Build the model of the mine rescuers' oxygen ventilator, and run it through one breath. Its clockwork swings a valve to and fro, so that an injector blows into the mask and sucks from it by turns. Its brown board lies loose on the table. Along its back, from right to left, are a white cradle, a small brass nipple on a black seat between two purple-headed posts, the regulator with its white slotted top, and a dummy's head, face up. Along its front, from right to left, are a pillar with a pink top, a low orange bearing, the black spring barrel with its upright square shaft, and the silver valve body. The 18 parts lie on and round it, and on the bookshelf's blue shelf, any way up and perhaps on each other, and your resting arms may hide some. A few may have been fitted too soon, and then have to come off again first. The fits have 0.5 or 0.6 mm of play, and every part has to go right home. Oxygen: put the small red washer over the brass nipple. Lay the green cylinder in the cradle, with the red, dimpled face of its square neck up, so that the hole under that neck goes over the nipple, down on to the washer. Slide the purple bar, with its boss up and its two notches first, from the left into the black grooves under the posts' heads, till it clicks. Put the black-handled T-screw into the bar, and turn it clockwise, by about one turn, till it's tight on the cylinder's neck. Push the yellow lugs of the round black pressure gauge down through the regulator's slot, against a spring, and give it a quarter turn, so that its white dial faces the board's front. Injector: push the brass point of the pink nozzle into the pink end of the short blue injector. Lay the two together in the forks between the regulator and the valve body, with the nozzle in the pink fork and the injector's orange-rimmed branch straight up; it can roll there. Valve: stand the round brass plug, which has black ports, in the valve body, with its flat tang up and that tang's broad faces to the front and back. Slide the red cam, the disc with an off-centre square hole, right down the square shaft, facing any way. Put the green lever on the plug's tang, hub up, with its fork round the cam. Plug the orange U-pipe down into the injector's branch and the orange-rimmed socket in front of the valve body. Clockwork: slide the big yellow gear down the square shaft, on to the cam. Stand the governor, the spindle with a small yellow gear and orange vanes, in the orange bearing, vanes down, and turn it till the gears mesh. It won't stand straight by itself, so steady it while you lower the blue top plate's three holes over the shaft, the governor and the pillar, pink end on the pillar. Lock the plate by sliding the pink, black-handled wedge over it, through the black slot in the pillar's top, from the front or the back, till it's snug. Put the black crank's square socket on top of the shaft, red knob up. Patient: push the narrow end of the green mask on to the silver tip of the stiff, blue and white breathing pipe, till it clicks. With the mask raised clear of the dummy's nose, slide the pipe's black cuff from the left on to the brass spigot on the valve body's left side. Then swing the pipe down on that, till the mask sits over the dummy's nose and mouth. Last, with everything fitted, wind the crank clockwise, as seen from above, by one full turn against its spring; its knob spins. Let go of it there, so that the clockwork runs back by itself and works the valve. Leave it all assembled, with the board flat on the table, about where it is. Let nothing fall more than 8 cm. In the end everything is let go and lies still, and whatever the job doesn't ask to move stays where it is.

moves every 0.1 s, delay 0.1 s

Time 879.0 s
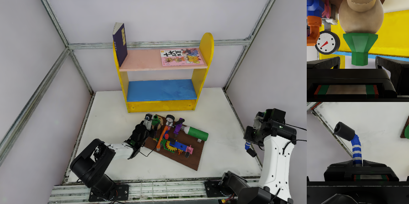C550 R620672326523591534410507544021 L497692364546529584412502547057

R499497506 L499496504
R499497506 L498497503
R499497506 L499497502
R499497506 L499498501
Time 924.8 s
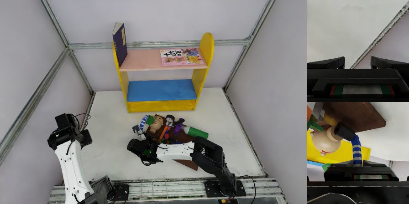C550 R479700349483545588408525469021 L407671321477591535413497450042

R499504499
R499503499
R499503499
R498503499
R498502500
R498502500
R498502500
R498502499
R498502499
R498502499
R498502500
R498502500
R498502499
R498502499
R498502499
R498502500
R498502500
R498502500
R498502499
R498502499
R498502500
R498502500
R498502500
R498502499
R498502499
R498502499
R498502500
R498502500
R499504499499500499490
R500505498
R501505498
R502504498
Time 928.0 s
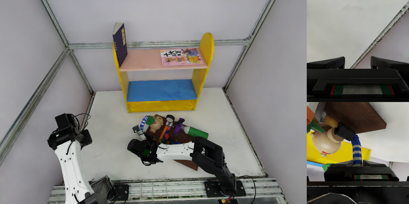C550 R480700349483546587409526469021 L407671321477591535413497450042

R503504498
R504504497
R506504496
R507502495
R507499496
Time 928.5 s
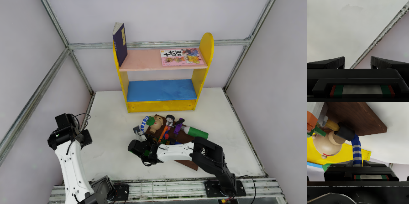C550 R481702348483546587409527468021 L407671321477591535413497450042

R509499497
R509500497
R508501496
R508501496
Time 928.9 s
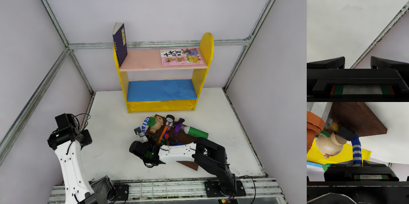C550 R483701346483546587409527467021 L407671321477591535413497450042

R509501497
R508501497
R509501497
R509501497
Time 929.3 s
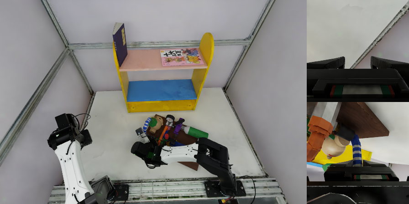C550 R485701345483546587410527467021 L407671321477591535413497450042

R509502497
R509503499500501499490
R509505500500501498490
R511507500500502496490
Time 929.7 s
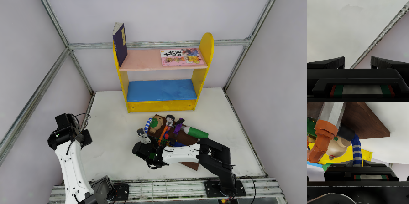C550 R486701345482546587409526467021 L407671321477591535413497450042

R512509499500502494490
R512509499500502494490
R512509499500502494490
R512509499500502494490
R512509499500502494490
R512509499500502494490
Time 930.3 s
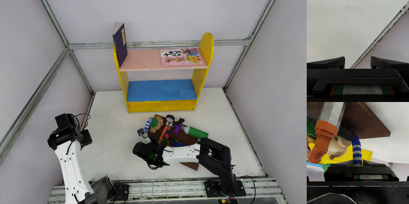C550 R486701345482546587409526467021 L407671321477591535413497450042

R511509499500502494490
R511508500500502494490
R510508500500501494490
R510508500500501494490
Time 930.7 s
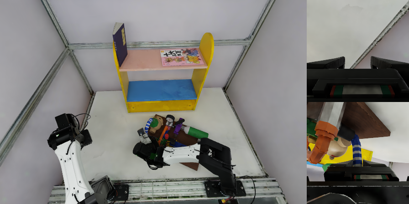C550 R486701345482545587409525468021 L407671321477591535413497450042

R510508500500501494490
R510508500499502493490
R510508500499501493490
R510508500499501493490
R510508500499501493490
R510508500499502493490
R510508500499502493490
R510508500499501493490
R510508500499501493490
R509508500499501493490
R510508500499501493490
R510508500499501493490
R510508500499501493490
R510508500499501493490
R509508500499501493490
R509506501497501496490
R508504502495501499490
R509503504491500500490
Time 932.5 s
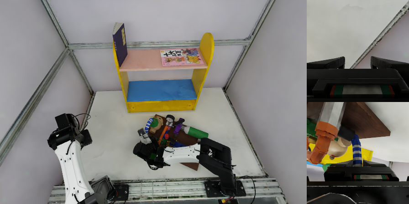C550 R486701345481545587409525468021 L407671321477591535413497450042

R510503506488500502490
R510503507485500502490
R510504507484500502490
R510504508484500502490
